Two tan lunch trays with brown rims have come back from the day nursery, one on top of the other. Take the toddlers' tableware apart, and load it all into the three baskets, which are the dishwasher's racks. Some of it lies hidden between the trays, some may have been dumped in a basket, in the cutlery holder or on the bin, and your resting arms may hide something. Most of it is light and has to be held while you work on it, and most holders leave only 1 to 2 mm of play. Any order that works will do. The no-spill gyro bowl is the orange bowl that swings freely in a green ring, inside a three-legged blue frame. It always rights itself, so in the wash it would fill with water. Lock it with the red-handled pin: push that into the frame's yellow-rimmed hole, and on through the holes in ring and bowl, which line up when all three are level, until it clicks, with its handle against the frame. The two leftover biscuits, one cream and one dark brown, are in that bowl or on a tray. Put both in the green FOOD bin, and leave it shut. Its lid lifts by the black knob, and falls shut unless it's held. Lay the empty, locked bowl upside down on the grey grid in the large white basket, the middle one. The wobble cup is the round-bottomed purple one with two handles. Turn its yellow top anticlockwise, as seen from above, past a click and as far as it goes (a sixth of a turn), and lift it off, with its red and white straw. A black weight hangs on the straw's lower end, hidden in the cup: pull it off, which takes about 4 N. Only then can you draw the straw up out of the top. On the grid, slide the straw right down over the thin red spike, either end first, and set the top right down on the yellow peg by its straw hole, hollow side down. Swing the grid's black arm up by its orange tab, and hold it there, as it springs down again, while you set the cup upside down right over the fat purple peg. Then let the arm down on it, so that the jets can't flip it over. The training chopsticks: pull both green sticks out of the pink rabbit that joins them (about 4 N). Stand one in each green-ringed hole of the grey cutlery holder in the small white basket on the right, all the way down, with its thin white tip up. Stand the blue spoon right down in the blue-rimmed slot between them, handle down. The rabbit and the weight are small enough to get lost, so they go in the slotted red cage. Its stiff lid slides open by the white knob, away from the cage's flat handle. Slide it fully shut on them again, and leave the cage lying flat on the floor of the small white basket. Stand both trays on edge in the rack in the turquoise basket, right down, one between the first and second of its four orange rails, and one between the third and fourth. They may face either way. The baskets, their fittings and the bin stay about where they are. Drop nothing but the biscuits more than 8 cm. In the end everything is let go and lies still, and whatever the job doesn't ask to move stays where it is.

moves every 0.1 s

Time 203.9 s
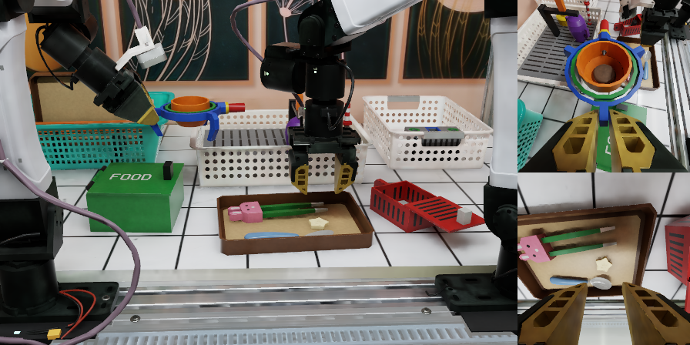C520 R523581445500600499600500504043 L458557465570570515521500402009

R497524501501494501500
R498527500501495501500
R498521500501496501500
R498518501501497502500
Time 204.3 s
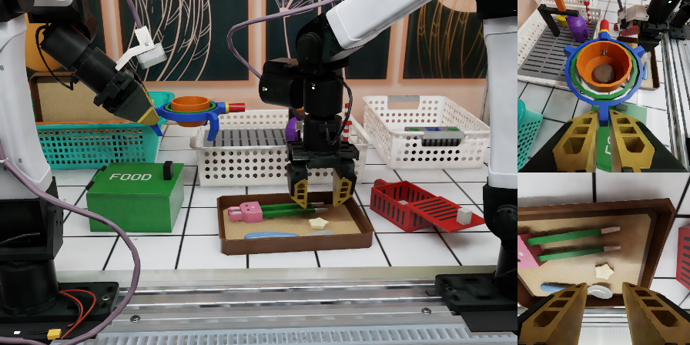C520 R523587444501600498600499507043 L458557465570570515521500402009

R498517502501497502500
R500518500501497501500
R500516500
R501515500
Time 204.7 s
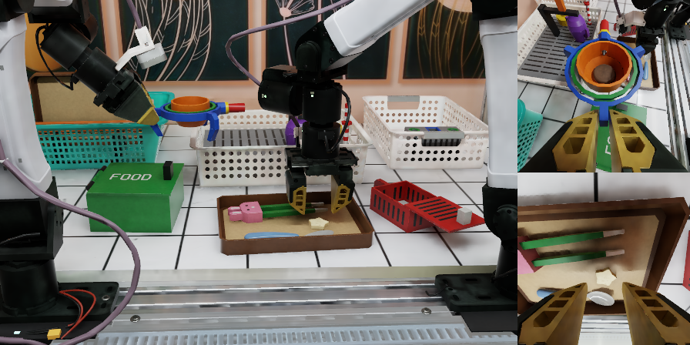C520 R523590445500600499600500507043 L458557465570570515521500402009

R501514500
R502516499
R502517498
R502515499
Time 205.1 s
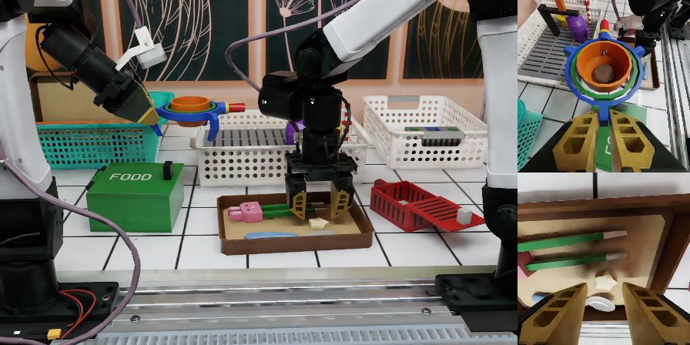C520 R523592445500600499600500507043 L458557465570570515521500402009

R501511499
R501509499
R501508499
R502508499
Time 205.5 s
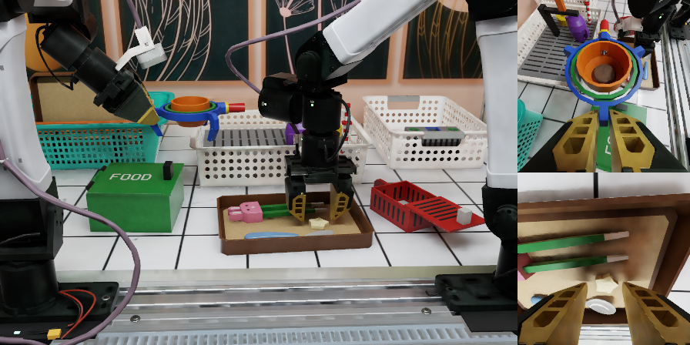C520 R523593445500600499600500507043 L458557465570570515521500402009

R502508498
R502506498
R500503500
hold
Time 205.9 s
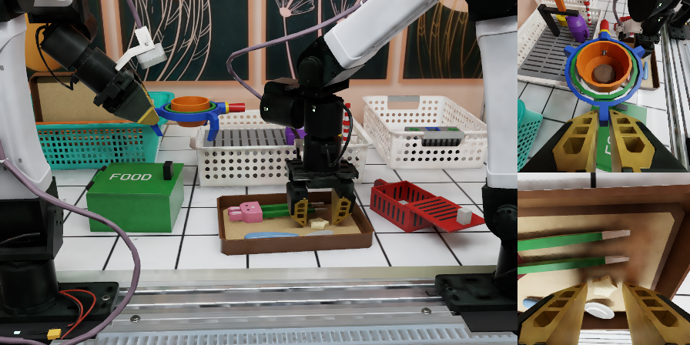C520 R523594445500600500600500509043 L458557465570570515522500402009

hold
hold
hold
hold
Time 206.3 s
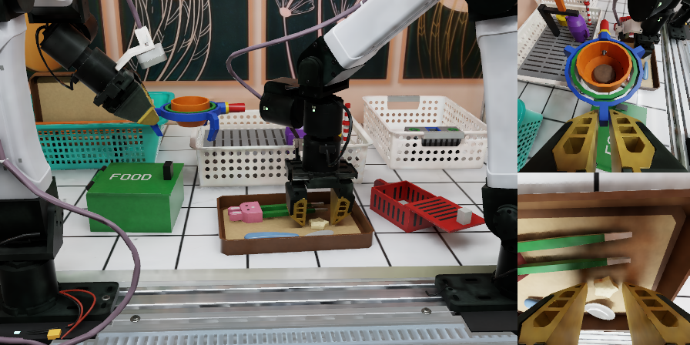C520 R523594445499600500600501509043 L458557465570570515522500402009

R501500499499500499478 L501500500
R501501499499500499478 L502500500
R501500499499500500488
R501500499499500500492
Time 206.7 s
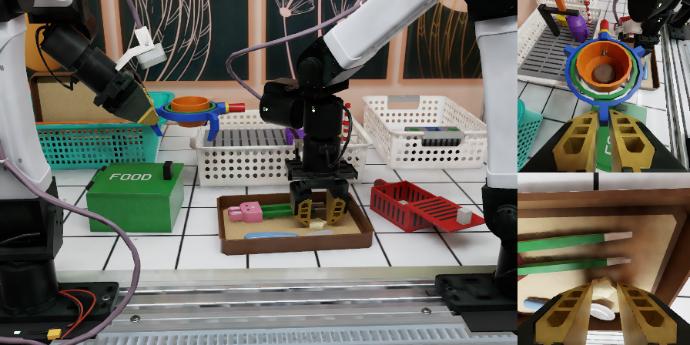C520 R523595445499600500600501510029 L458558465570570515522499402009

R503486498499500499492
R504473497498500498492
R503459498499500499490 L507500496500504500492
R499447501 L511500493501507500492
R487436506504492509490 L510500493501507500492
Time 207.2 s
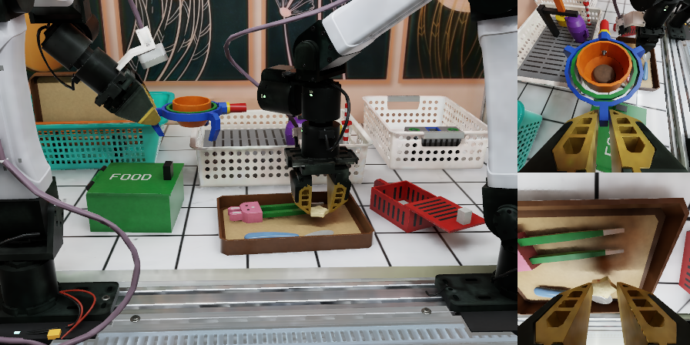C520 R523589445502600498600498510029 L459557465570570515521499402009

R477429508507484515490 L508500494500506500492
R462426514513473523490 L504500496500504500492
R449425517518464528490 L503500497500503500492
R443424519523458530490 L503500497
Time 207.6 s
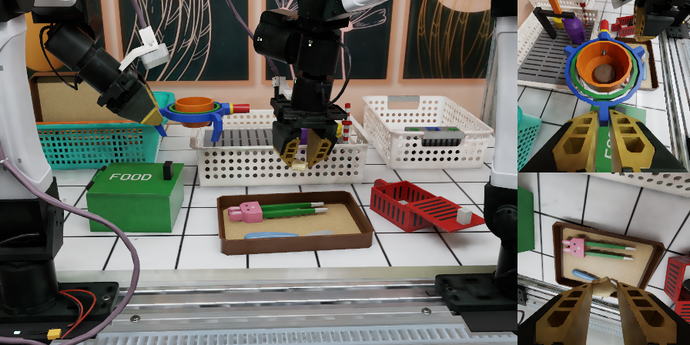C520 R513569450484598509593512535029 L460557464570570514519500402009

R438422521527456532490 L503500497
R433422524532455532490 L503500497
R429420526536454531490 L502500497
R426427527538456528490 L501500498
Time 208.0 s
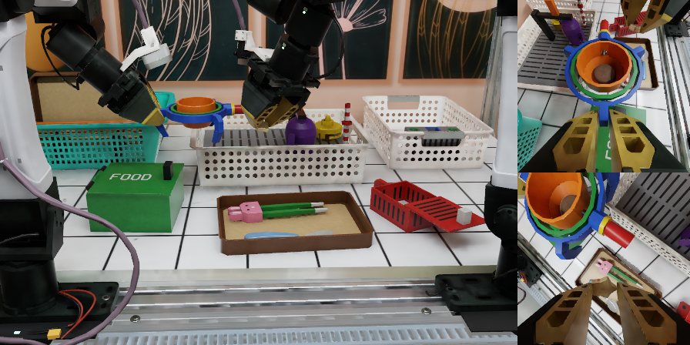C520 R500557456461590518571517568029 L461557464571570513517502401009

R423434528538457526490
R432458524530468520490
R443479519521478515490
R456489513513487511490
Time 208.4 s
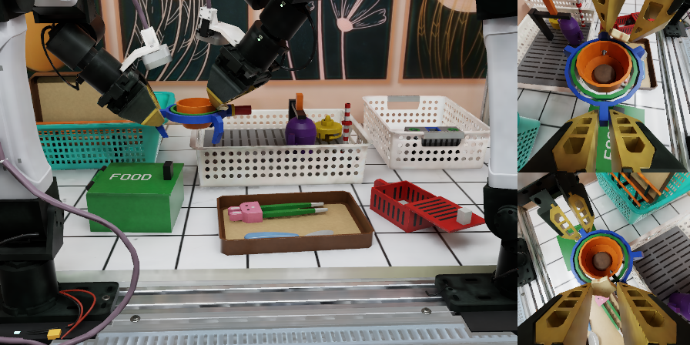C520 R483550463443579524542503591029 L460558463570571512516501401009

R462488511509491511490
R468482509507494512490 L503496500500500497492
R475480506505496511490 L505495500500500496492
R477478506505496512490 L507494500500501494492
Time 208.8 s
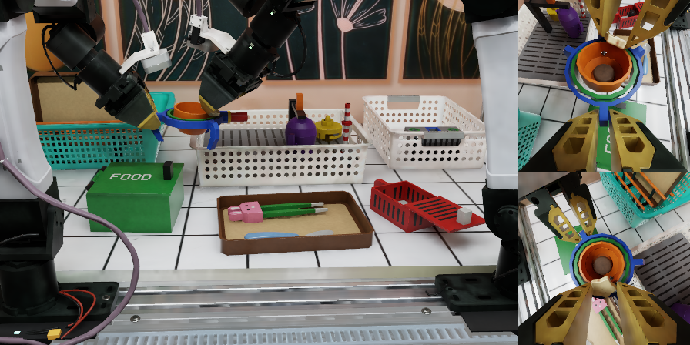C520 R480552464442578523539501592029 L459559464567573513517501401009

R477477506505496512490 L507494500500501494492
R477477506505496512490 L506493500500501494492
R477477506505497512490 L506494500500501494492
R477478506504497512490 L506494500500501495492
R477478505504497512490 L506494500501501495492
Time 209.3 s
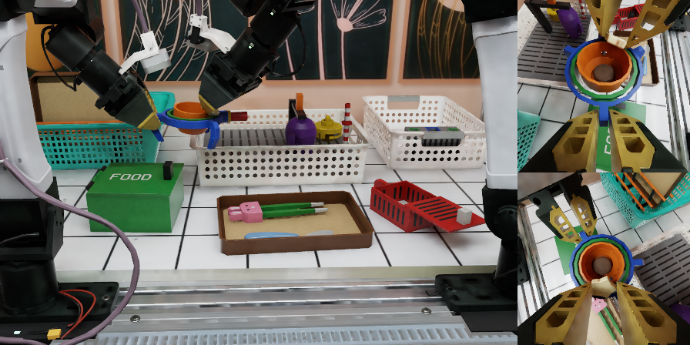C520 R480552464442578524538500592029 L459559464568573512517500402009

R477478505504497512490 L506494500501501496492
R477478505504497512490 L506494500501501496492
R485481504503498509490 L506494500501501496492
R492484503502499507490 L506494500501501496492
R498485501502499505490 L506494500501501496492
R504486500501500502490 L506494500501501496492
R503480499502499506490 L506494500501501496492
R502475498503498510490 L505495500501501497492
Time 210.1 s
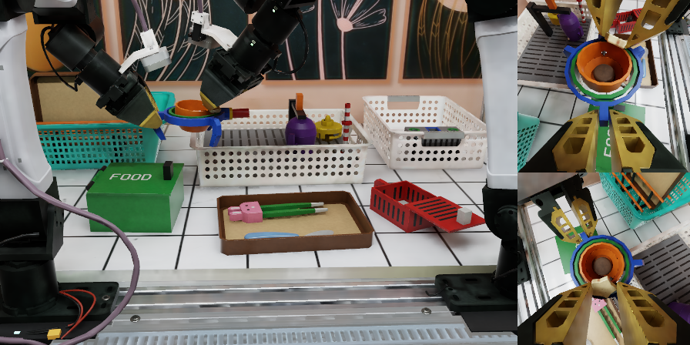C520 R481550464442578524538500592029 L460558463570571512517500401009

R496476498503497511490 L503496500
R489478498503496511490 L501498501
R483482501502496510490 L498500502
R480484503502496510490 L497501502
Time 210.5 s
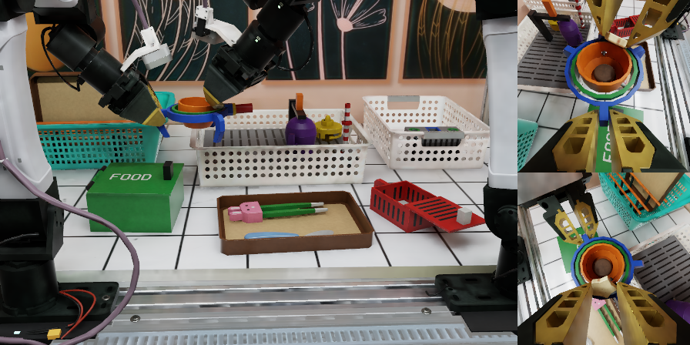C520 R482549463441577525538499592029 L461557463572569511516499401009

R479485505502497510490 L497501502
R476485506502497510490 L497501502
R473486507502497510490 L497501502
R472486507502497510490 L498501501
R473485506502497510490
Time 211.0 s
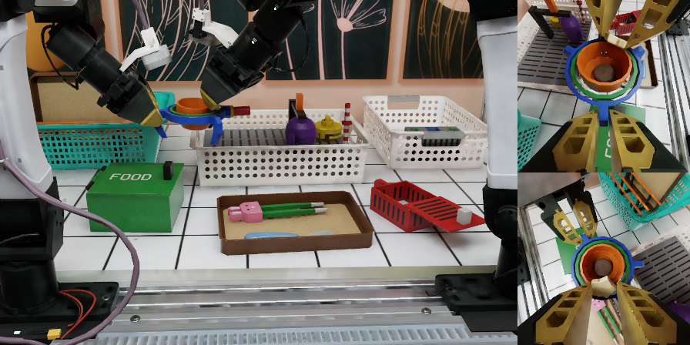C520 R480550464442577525538499592029 L460558464569571512517501401009

R475483505502497511490
R476482504503496511490 L502498498
R476482504503496511490 L503498498
R476482504503496511490 L503498498
R476482504503497511490 L503498498
R476482504503497511490 L503498498
R476482504503497511490 L503498498
R476482504503497511490 L503498498
R485484503502498508490 L503498498
R494487502502499505490 L503498498
R502488500501500503490 L503498498
R509490498501500501490 L503498498
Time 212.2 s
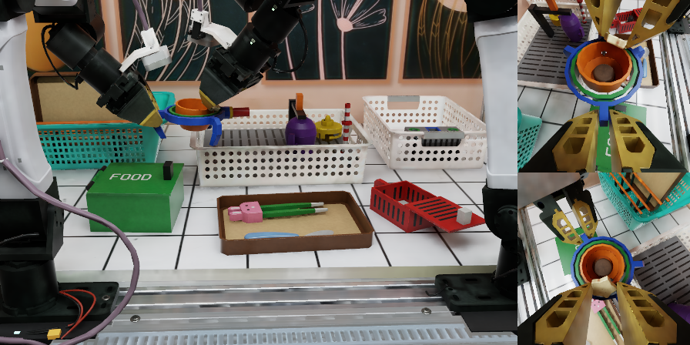C520 R480550464442577525538499592029 L460558464569571513517501401009

R509483497501500504490 L503498498
R508477495501498506490 L502499498
R505473495501497509490
R502469495502496511490 L497503500
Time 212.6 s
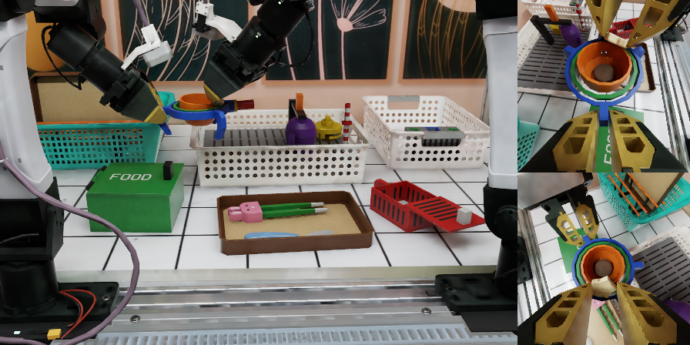C520 R482547463441576526538499592029 L462556464573567511515500401009

R500473495501497510490 L495504500500499504492
R498475497501497509490 L493506501500498505492
R490477500501497509490 L492507501500498505492
R483478502501497509490 L492506501500498505492
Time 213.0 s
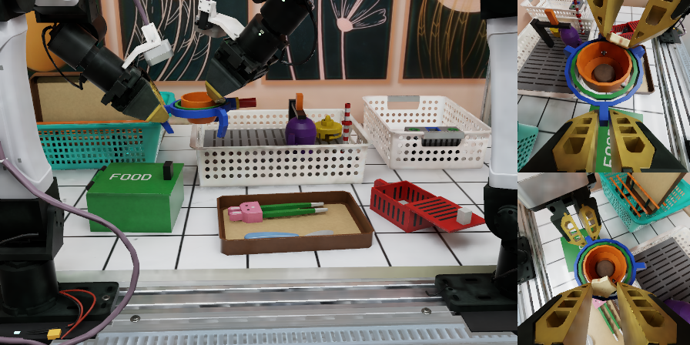C520 R482546463440576524537500593029 L463556463574566511515500401009

R478479504502498509490 L492506501500498505492
R474480507502498509490 L493506501500499505492
R476481507502498508490 L495506500500499504492
R478483505502498509490 L497504500
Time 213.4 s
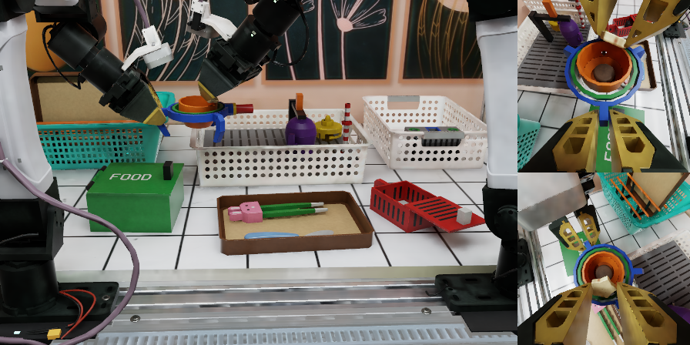C520 R479547464440576524537500593029 L461557464571569512516501401009

R481484504502498509490
R483486503502499509490
R484488503502499509490
R485489503502499508490
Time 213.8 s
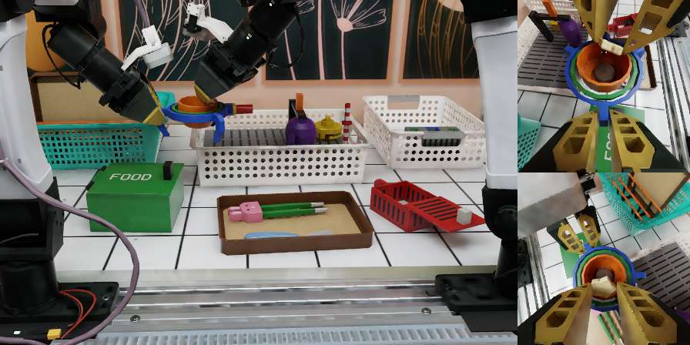C520 R478548465439576524536500593029 L461557464571570512516501401009

R487491502502499508490
R487493502501499508490
R488492502501499508490
R488489502502499508490
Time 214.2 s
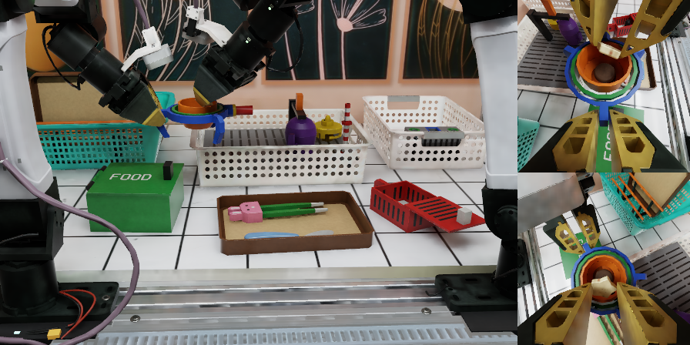C520 R477549465439576524536500593029 L461558463571570512516501401009

R488487502502499508490
R489487502502499508490
R488486502502499508490
R489487502501499508490
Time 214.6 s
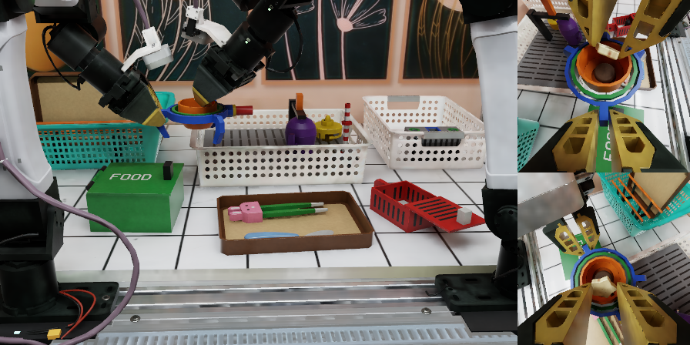C520 R477549465438575525536499593029 L461558463571570512516500401009

R490488501501499507490
R492490500500499506490
R495493499500499504490
R497495499
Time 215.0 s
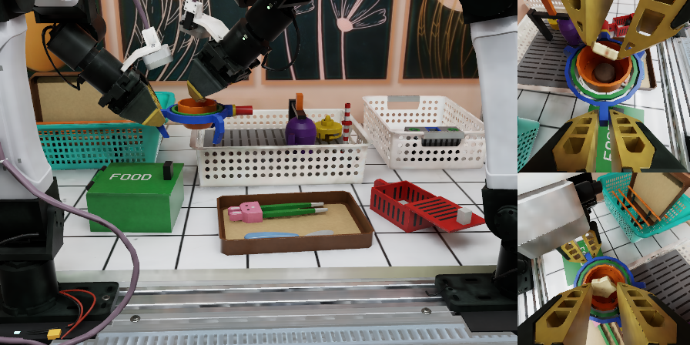C520 R474547465434571525535501593029 L461558463571570512516500401009

R499497499
R501498499
hold
hold
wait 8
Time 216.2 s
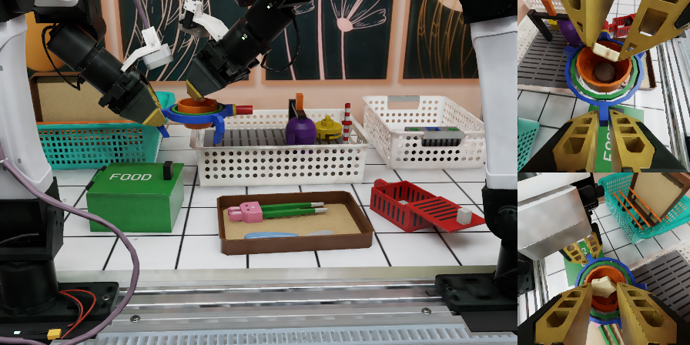C520 R474547465434571524535501594029 L461557463571570512516500401009

R501499500500500500514
R501499500500500500511
R501499500500500500508
hold
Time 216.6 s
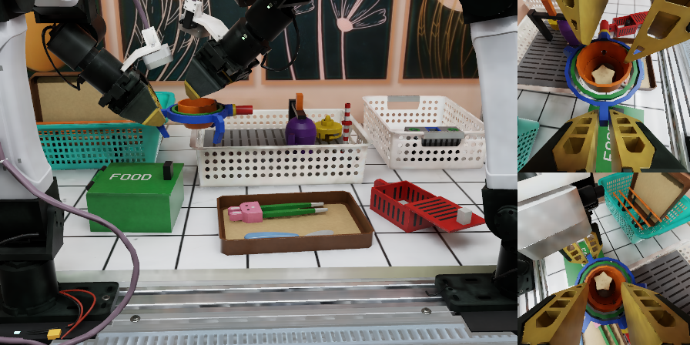C520 R474547465434571524535501594040 L461557463571570512516500401009

R508491498500501499500
R515483496
R522474494500502499500
R525466493501504500500
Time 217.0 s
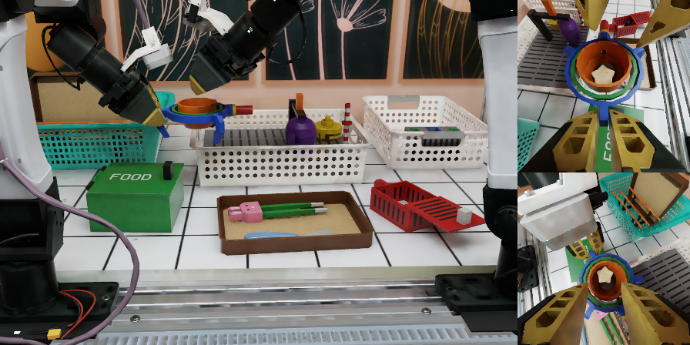C520 R476544464434571524535501594040 L461557463571570512516500401009

R522478488500512499500
R520494486499520497500
R518510483497526496500
R518521482496528496500
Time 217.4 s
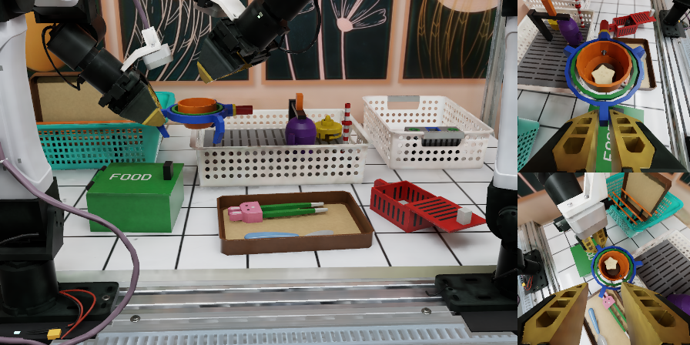C520 R482540456438572531547503588040 L461557463571570512516500401009

R519523486498531498500
R519519491501533501500
R514516495505531503500
R508514499507529504500
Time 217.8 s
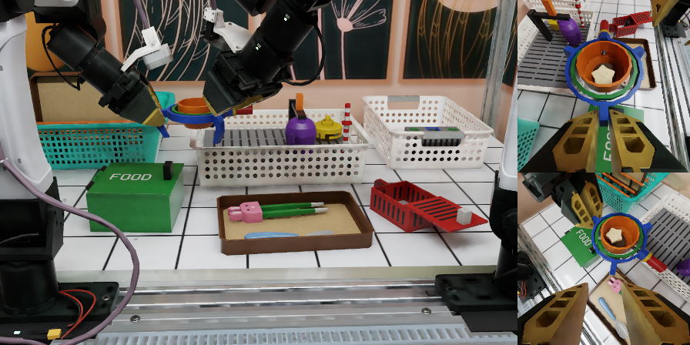C520 R487550447450576542566502575040 L461557463571570512516500401009

R505507507507522504500
R503498512507516505500
R502493515506511504500
R502494513505508503500
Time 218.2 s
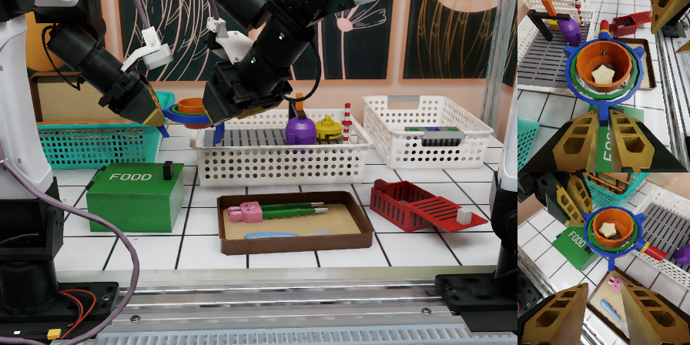C520 R487551447454574549574502567040 L461557463571570512516500401009

R502495510504506502500
R501495509504505502500
R502496508503504501500
R501498505502503500500
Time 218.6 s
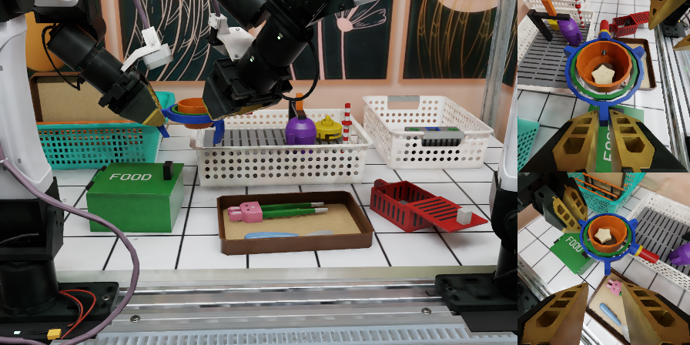C520 R487550449454571553577501564040 L461557463571570512516500401009

R501499503
hold
hold
hold
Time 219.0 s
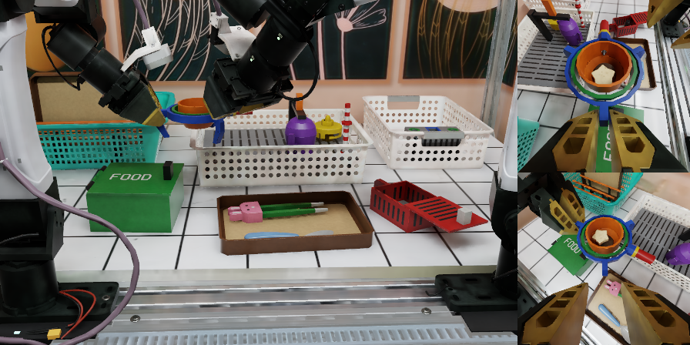C520 R488550449455571555578501563040 L461557463571570512516500401009

hold
R496505505
R493509509
R491512511
R490515512500500499500
R491514509
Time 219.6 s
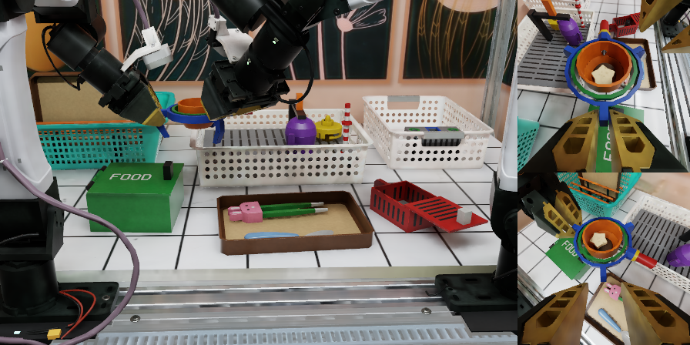C520 R486551452456570556579501562040 L461557463571570512516500401009

R492513507
R493512507
R493514508
R493516508499498497500
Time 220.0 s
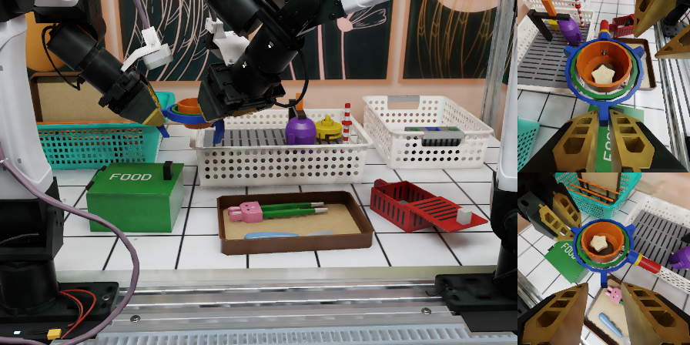C520 R485552453455569556579502561040 L461557463571570512516500401009

R493517507499498497500
R495515505499498497500
R495511503499498498500
R496509502499498498500
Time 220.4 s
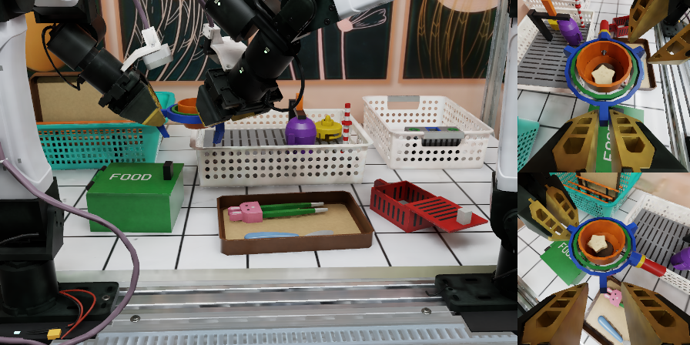C520 R484554454456570556579501561040 L461557463571570512516500401009

R496509502499498498500
R496509502499498498500
R496509502499498498500
R497508502499498498500
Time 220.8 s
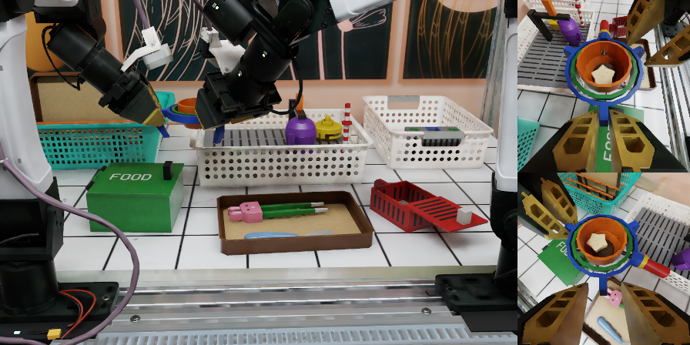C520 R484556454457570556579500561040 L461557463571570512516500401009

R498504501
R498500500
R498499499
R498499499
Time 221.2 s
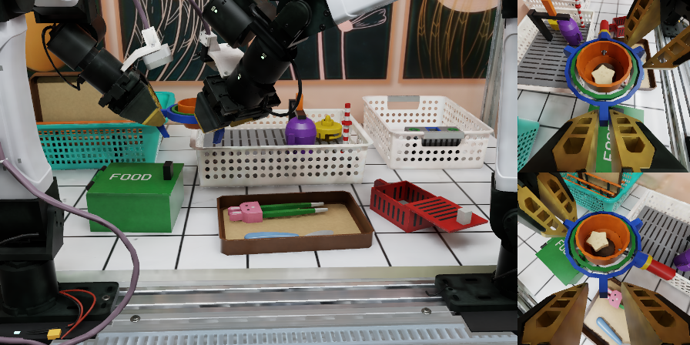C520 R484557455457571555578499562040 L461557463571570512516500401009

hold
hold
hold
R499499500500500500460
R499499500500500500460
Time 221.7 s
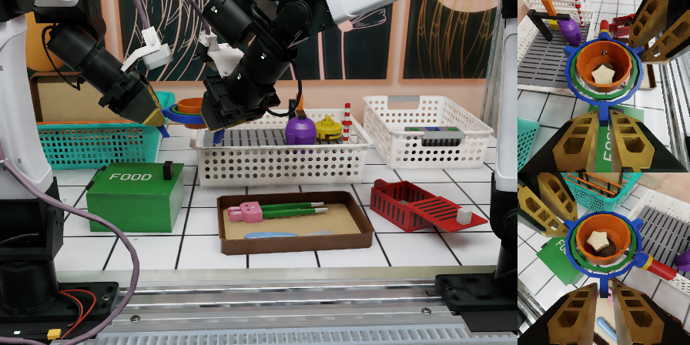C520 R484557455456571555578500562013 L461557463571570512516500401009

R499499500500500500483
R500499500500500500492
R500499500500500500492
R500499500500500500492
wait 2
L500500500499500500524
L500500500499500500524
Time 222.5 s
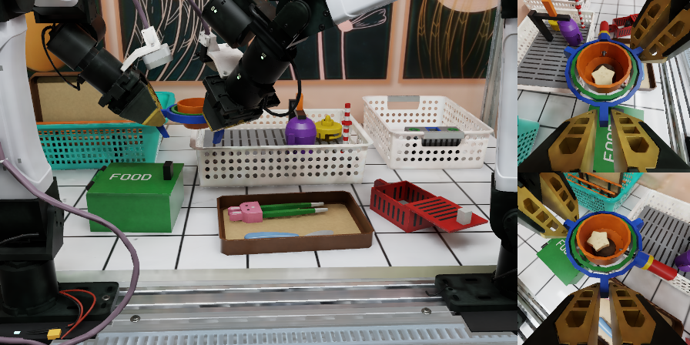C520 R483557455456572555578500563009 L461557463571569512516500401022

L500500500500500501518
R500497501
R500496501 L490493498
R500496501 L481485495499500501500
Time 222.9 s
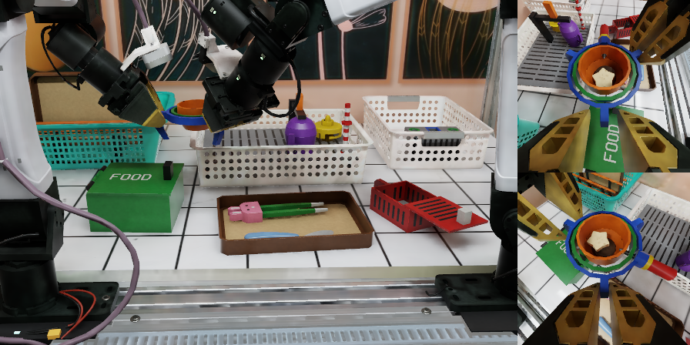C520 R483558454457572554578500563009 L461557463572569512516501401031

R501497501 L475478495
R501497501 L475475493499501501500
R501497501 L486484489497502501500
R501497501 L495493487495503500500
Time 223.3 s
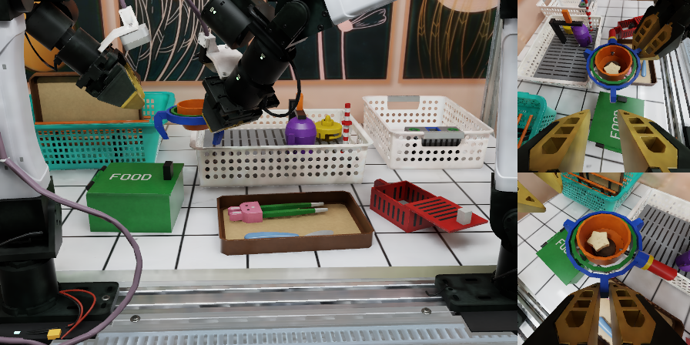C520 R483557454457572554578500563009 L453550465570569517518505402031

R501497501 L500498487495503500500
R501497501 L500499491496502500500
R501498501 L500498493497501500500
R501498500 L500498494497501500500
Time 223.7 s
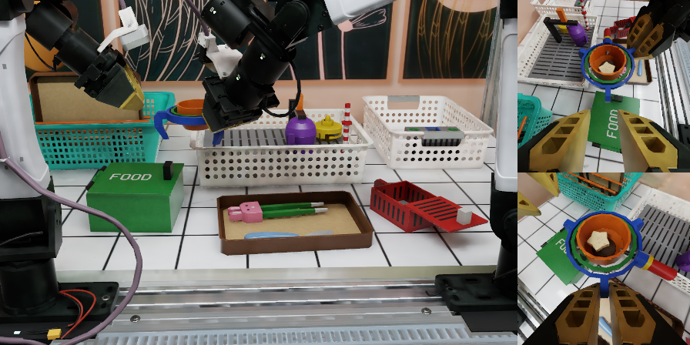C520 R483557454457572554578500563009 L453550463571569514516503401031

R501498500 L500498495
R501498500 L500499497
R501498500 L500500498
R500498500
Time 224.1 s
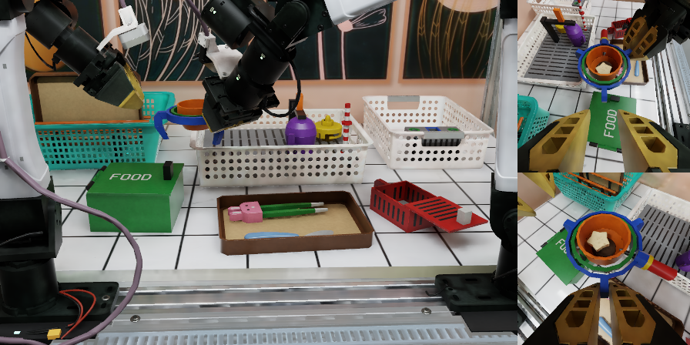C520 R483557454457572554578500563009 L453550462571569511516500401031

R500498500
R501498501
R501498501
R501498500
R500498500
hold
R500498501
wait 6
R509497500500487491492
R519494500499473482492
